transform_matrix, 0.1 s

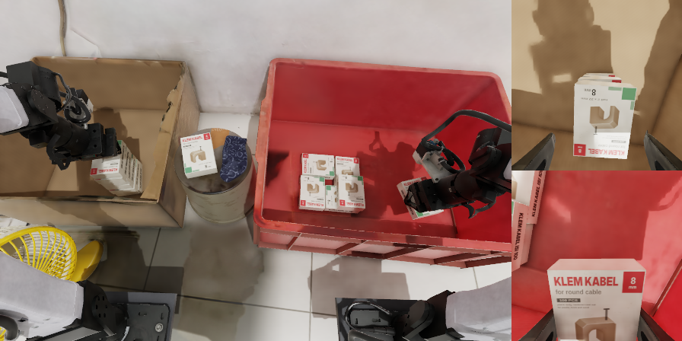R 275 -382 113, 18 4 -98, 25 -97 1, 65. L 342 373 178, 25 4 -97, 19 -98 1, 83. Camera 46 6 730, 43 1 -90, 3 -100 0
right matrix: 0.950 0.251 0.183 0.275 0.249 -0.968 0.036 -0.382 0.187 0.011 -0.982 0.113; gripper: 0.065
left matrix: 0.949 0.194 0.248 0.342 0.190 -0.981 0.040 0.373 0.251 0.009 -0.968 0.178; gripper: 0.083

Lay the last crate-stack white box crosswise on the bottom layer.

right matrix: 0.863 0.462 0.206 0.283 0.459 -0.886 0.066 -0.342 0.213 0.038 -0.976 0.132; gripper: 0.054
left matrix: 0.949 0.194 0.248 0.342 0.190 -0.981 0.039 0.373 0.251 0.010 -0.968 0.178; gripper: 0.084
